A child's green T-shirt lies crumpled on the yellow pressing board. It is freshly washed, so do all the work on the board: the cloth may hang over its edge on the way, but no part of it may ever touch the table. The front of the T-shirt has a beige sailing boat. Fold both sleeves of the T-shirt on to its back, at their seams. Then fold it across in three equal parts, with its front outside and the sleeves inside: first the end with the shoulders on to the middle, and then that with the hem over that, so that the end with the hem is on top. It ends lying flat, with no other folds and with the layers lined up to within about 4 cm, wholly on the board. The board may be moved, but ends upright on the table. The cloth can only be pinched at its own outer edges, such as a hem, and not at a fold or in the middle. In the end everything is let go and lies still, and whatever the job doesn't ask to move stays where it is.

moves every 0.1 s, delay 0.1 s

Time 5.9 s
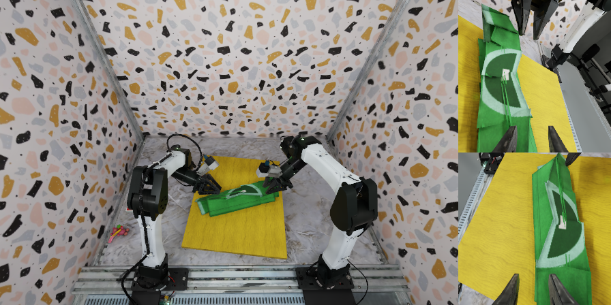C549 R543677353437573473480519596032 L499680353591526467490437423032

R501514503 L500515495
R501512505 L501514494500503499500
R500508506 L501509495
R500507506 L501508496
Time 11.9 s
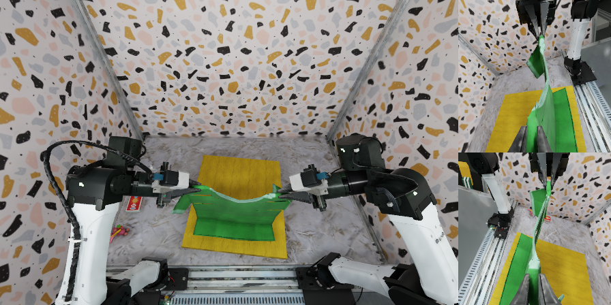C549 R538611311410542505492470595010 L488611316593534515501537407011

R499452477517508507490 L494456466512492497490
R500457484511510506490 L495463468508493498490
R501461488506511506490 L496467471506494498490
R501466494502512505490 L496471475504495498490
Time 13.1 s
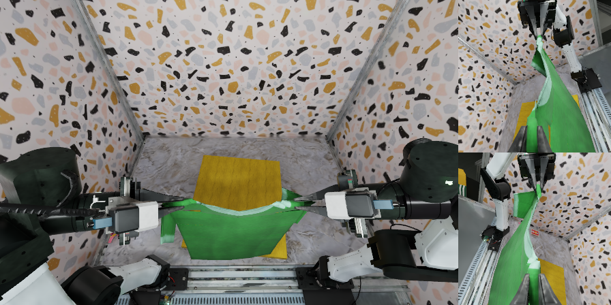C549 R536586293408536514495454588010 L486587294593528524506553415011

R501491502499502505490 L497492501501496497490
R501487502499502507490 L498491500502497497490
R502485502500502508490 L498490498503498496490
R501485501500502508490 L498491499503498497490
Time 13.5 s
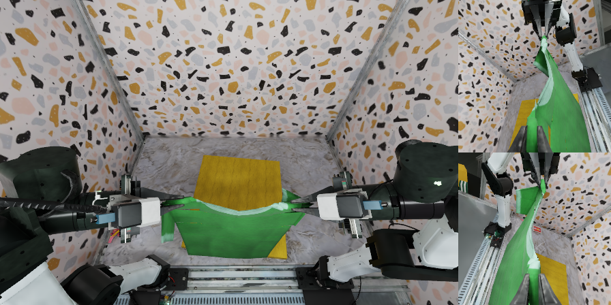C549 R536587293409538514495455589010 L485587295592529526508551414011

R500486501501502507490 L499491499504499497490
R498488502501502505490 L500491499504499497490
R496493501 L500493500504500498490
R497497501 L500495500503500499490
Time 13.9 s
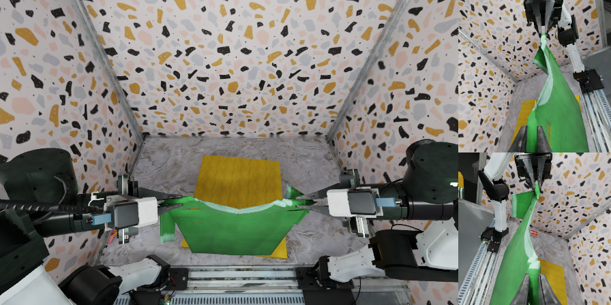C549 R537584293407533516499454589010 L485585295592527528510552415011

L501498501
R498502500
R498503500
R499502499
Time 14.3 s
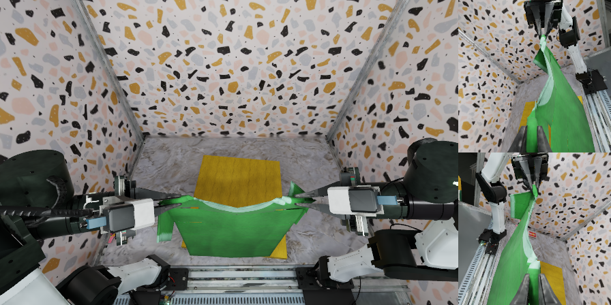C549 R536583293407532516500454589010 L485585295592526528511554416011

hold
hold
L501501501
R502501500 L501502501
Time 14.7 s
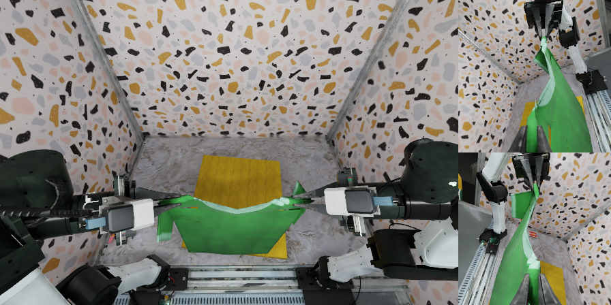C549 R536584293407532516499454589010 L485584295592526528511554416011

R502501500
R502501500
R502501500
hold
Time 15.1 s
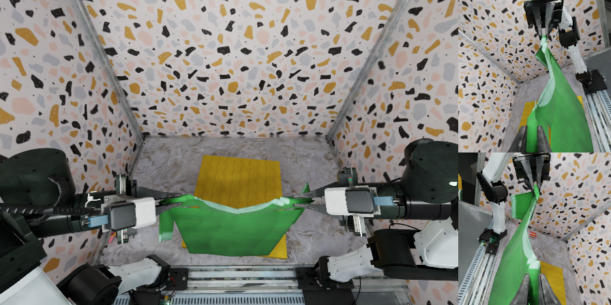C549 R536584293407532516499454589010 L485585295592526528510554416011

hold
hold
L499499498
L499499498
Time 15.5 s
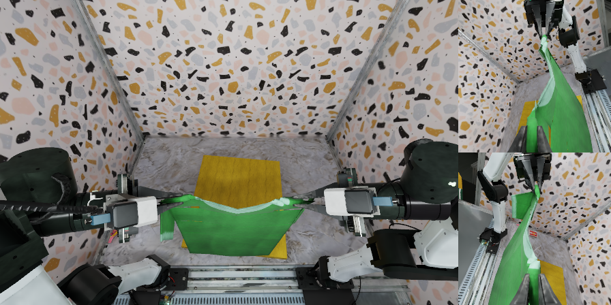C549 R536584293407533516499454589010 L485585295592527528510553416011

L499499498
L499499498
hold
hold
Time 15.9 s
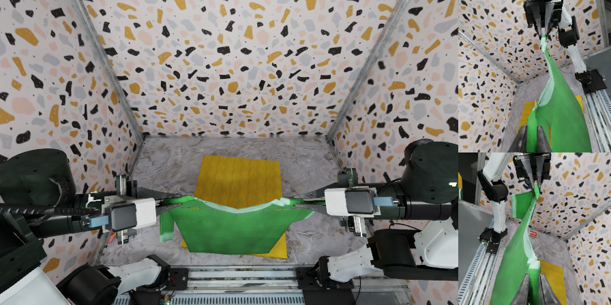C549 R536584293407533516499454589010 L485585295592526528510554416011

hold
hold
hold
hold
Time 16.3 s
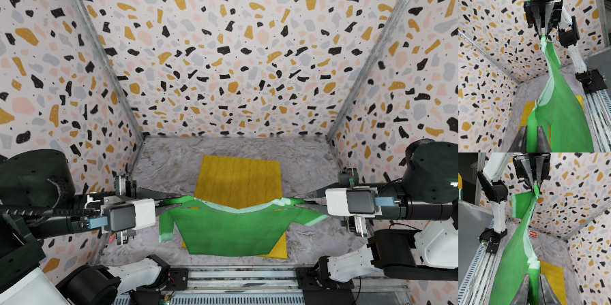C549 R536584293407533516499454589010 L485585295592526528510554416011

hold
hold
hold
hold
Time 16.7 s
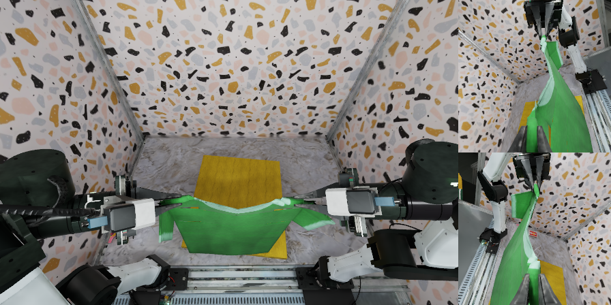C549 R536584293407533516499454589010 L485585295592526528510554416011

hold
hold
hold
hold
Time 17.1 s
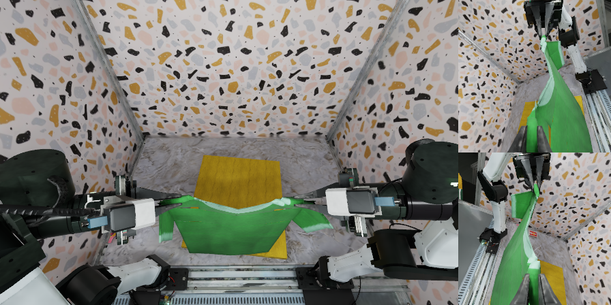C549 R536584293407533516499454589010 L485585295592526528510554416011

hold
hold
hold
hold
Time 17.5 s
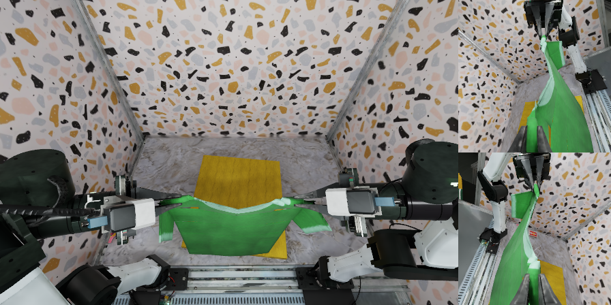C549 R536584293407533516499454589010 L485585295592526528510554416011

hold
hold
hold
hold
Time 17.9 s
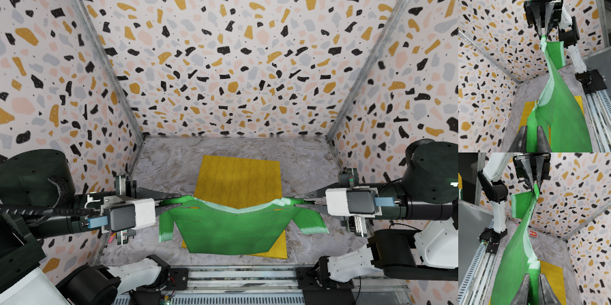C549 R536584293407533516499454589010 L485585295592526528510554416011

hold
hold
hold
hold
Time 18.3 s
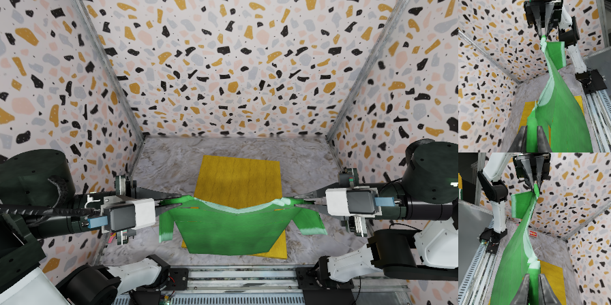C549 R536584293407533516499454589010 L485585295592526528510554416011

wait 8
R500500497496499501490 L500501499
R500500494493498501490 L500501498
R500500491489497502490 L500502497500501500490
R499500489487496502490 L499501495
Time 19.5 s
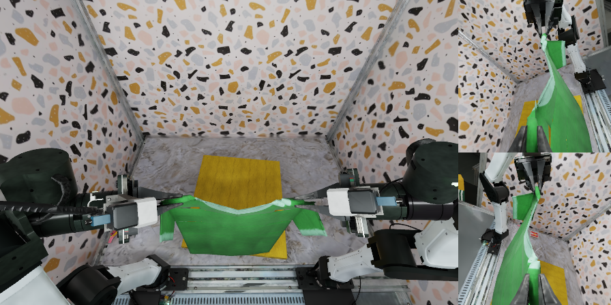C549 R536584292406532514499456590010 L485585295592527527510553416011

R498505491488498499490 L499505496501501501490
R497509494489499497490 L500509497500501502490
R495516500492501494490 L501513501500501504490
R494521504494502491490 L501515506501500504490
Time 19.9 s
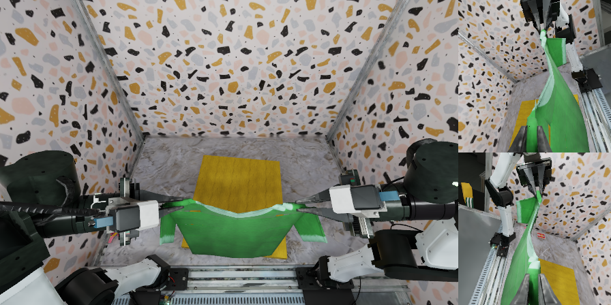C549 R537584291406533510498464593010 L485588294592529526508551414011

R495522520499504492490 L502511522501497500490
R498518534504507494490 L502507535502495496490
R499515542508508497490 L503502540500500494490
R499507540512504500490 L509500534499510493490
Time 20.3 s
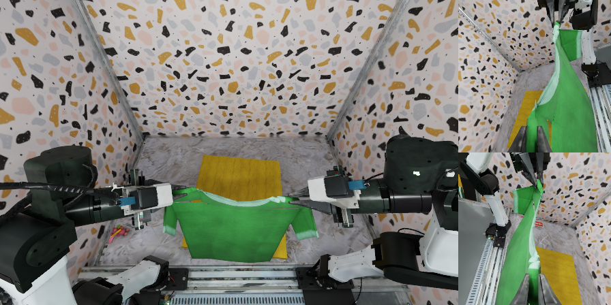C549 R537591300411542519504466594010 L485593305588532536518548414011

R499507539511501502490 L510501534498512494490
R499507539509498503490 L509509537496511496490
R497514537505494504490 L507516538495510497490
R496517536501491504490 L506520538495509498490
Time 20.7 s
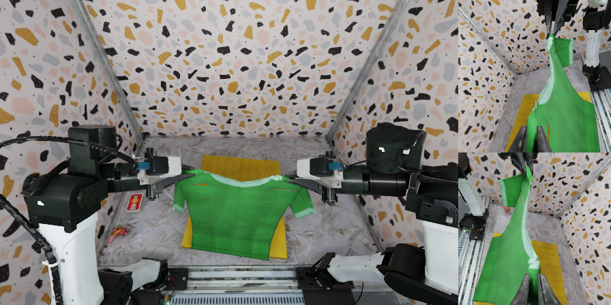C549 R539597316415542531513459590010 L487596319591530528514542410011

R495520534499489504490 L505522537494509498490
R495519533498488505490 L505522537494508499490
R494526533495488505490 L504527538493508499490
R495532534493490505490 L504531534492507498490
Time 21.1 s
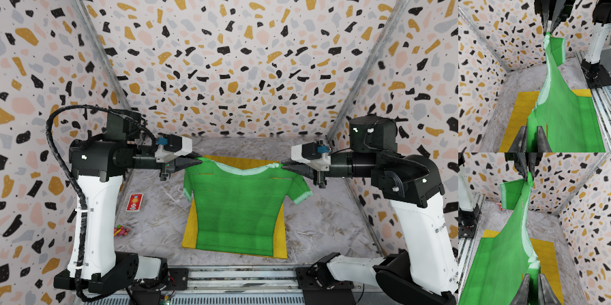C549 R541604330414541529513462592010 L489605335592534519508532406011

R496537533491491505490 L503535532490507498490
R497538532489492505490 L503537533488506498490
R497538532489493505490 L503537535488506498490
R498540533488494505490 L503540534486505497490
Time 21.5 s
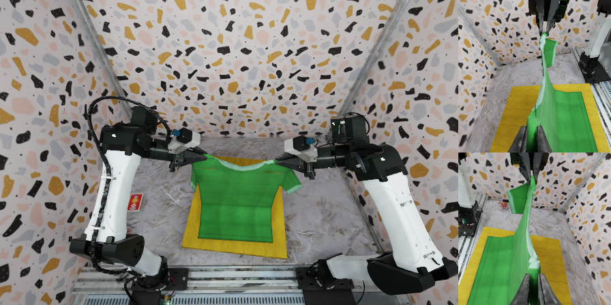C549 R542617343412542522511472596010 L491618348592538511503521402011

R499540533486495505490 L503538533486504497490
R500540533484496505490 L503536532485503496490
R500539533482497505490 L503533532485501496490
R500540531481498505490 L502532532484500496490
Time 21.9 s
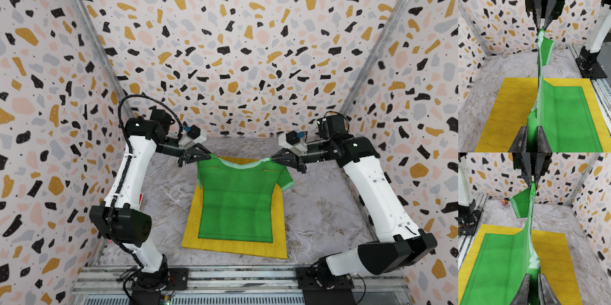C549 R542629355411542515510486598010 L492633360591541502500506400011

R501540530479499505490 L502530532483499496490
R501539530479499506490 L502529533482499496490
R500537529478499506490 L501526532484499495490
R499532528479499506490 L500523529485498495490
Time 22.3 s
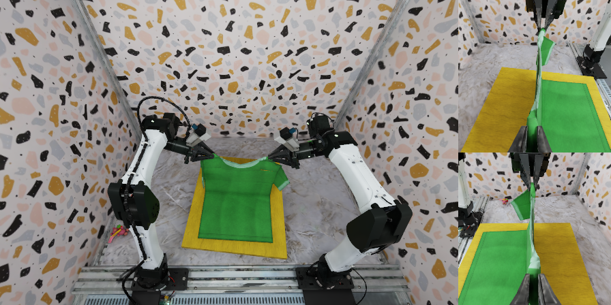C549 R543643368410543509512504599010 L493647372591542497501491400011

R496520523483499506490 L496514521491499495490
R494512518485499506490 L493506516497500495490
R492508514485500506490 L491500513502500495490
R491508514484500506490 L491500511504501495490
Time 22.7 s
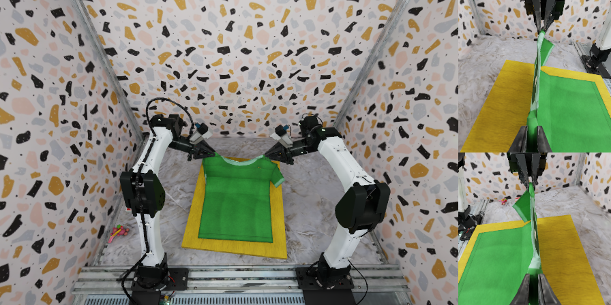C549 R543652378409542504512516598010 L493655381591542496502486401011

R490511515483500505490 L491502511505502495490
R490512517483500505490 L491505513506502495490
R490512514483501505490 L492507513504502495490
R490511510483500505490 L493508512503502495490
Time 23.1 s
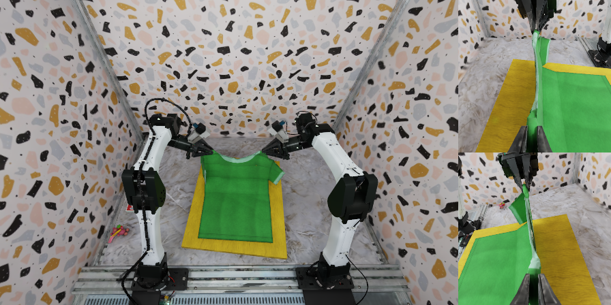C549 R541655386408540503514525596010 L490658386591542498500494400011

R492504503486500505490 L498510513500502495490
R493497499490500505490 L502514512495501495490
R494494494491499504490 L505518512492501495490
R495492493493499504490 L508519511490501495490
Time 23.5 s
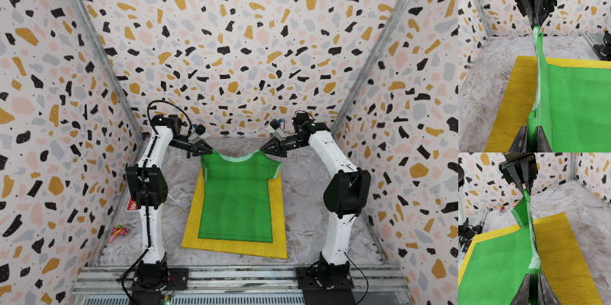C549 R541657389408539502515532594010 L490663391591542498499496400011

R499494493493499504490 L513521511488500495490
R502498492491499504490 L519521509486500494490
R505499492491498504490 L524522508485501494490
R507500492491498503490 L525522510486501494490
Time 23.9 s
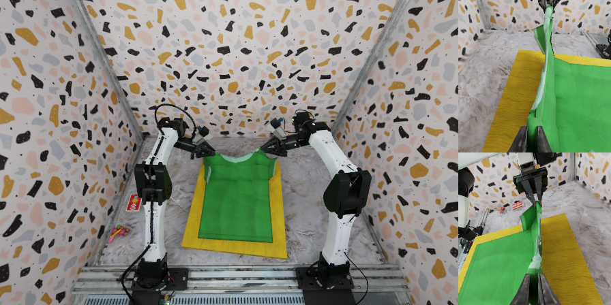C549 R541656389408539502516533593010 L493672396591542495499489401011

R509502494491498503490 L524523511485500495490
R511505494490499503490 L523524510484499495490
R511510496488499504490 L520523510481497495490
R510513498488499504490 L517524511477495495490
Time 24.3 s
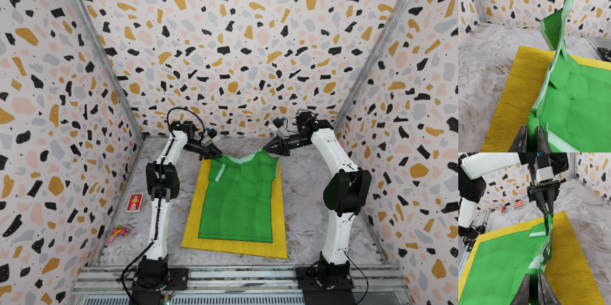C549 R544656389408539501516534593010 L500681401591540490499480402011

R510521503486499505490 L510525514469490495490
R511528506484499505490 L504526516463486495490
R507532508483499505490 L498524514463485496490
R503533509482499505490 L494524513466486497490
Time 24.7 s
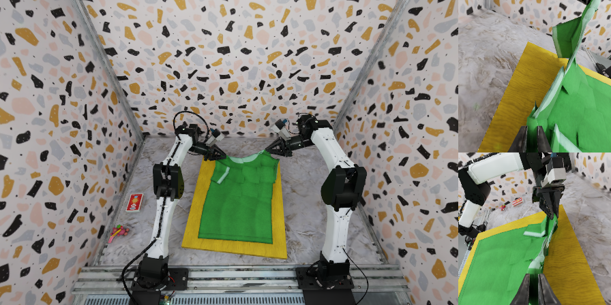C549 R547662393408539499516540590010 L504689405593536490507457410011

R492530507483499506490 L489521509474490498490
R484527507484499506490 L485518505482493499490
R480527508484499506490 L481516503488495499490
R476527510485499506490 L479515501492497500490
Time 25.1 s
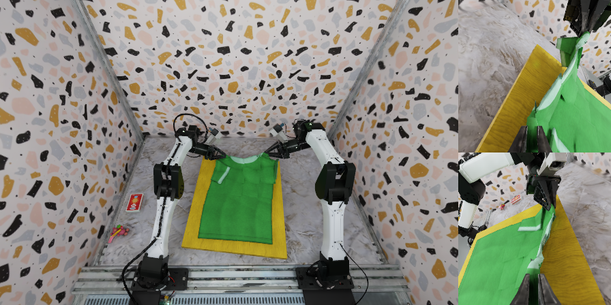C549 R547672398407537495515549586010 L503691408594533492514440421011

R473529510484499506490 L480515499493497501490
R474530510483499505490 L481516498494498501490
R484530510480502505490 L484516497495499501490
R493531509477504505490 L487516496496500502490
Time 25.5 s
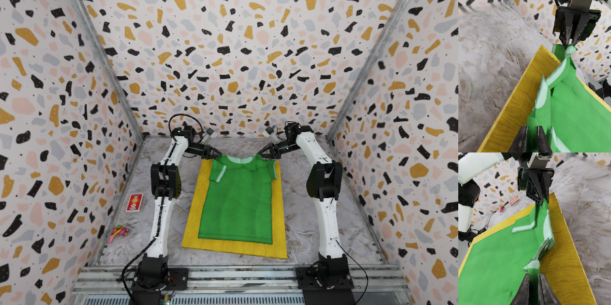C549 R541681403407535492514556582010 L498692410595532495517438423011

R506531505473506505490 L490516496497500502490
R514530506473507505490 L493517496497501502490
R521529501477506504490 L496518496497501501490
R527528498482506503490 L497518496497501502490
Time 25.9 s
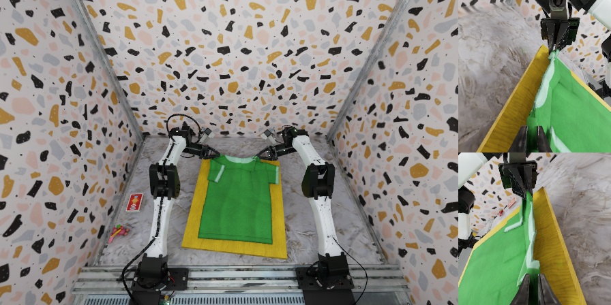C549 R542691407406532491516567572010 L496692410595532495517438424011

R520518494486504502490 L497519496496501502490
R509511492490501503490 L496519497496501502490
R500506492492500503491 L496518497496501502490
R497506491493499503491 L496518496496501502490
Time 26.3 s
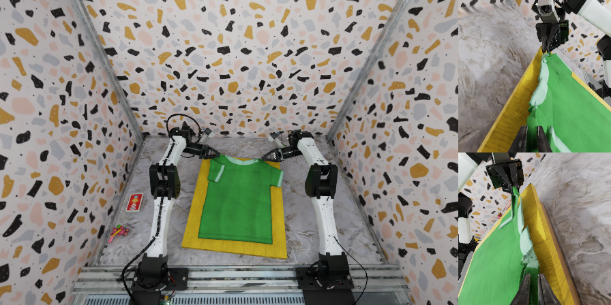C549 R549695408405531494520572566010 L496692410595532495517438424011

R496506492492499503491 L496518495496500502490
R496506492492499503491 L496517496497500502490
R497506493492499503491 L497516497
R497505494494499502491 L496514501502500505490
